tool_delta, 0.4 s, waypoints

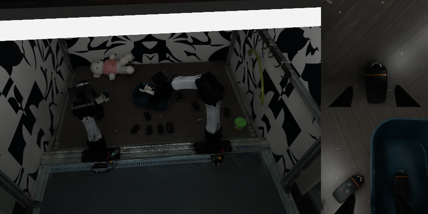R -62 1050 965, -51 83 23, 32 -7 94, 55. L -379 1103 910, 12 98 14, 77 0 -64, 60. Camera 1138, 0 75 66, 100 0 0

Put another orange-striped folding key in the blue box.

R397556415481470544500 L494504517499498501501
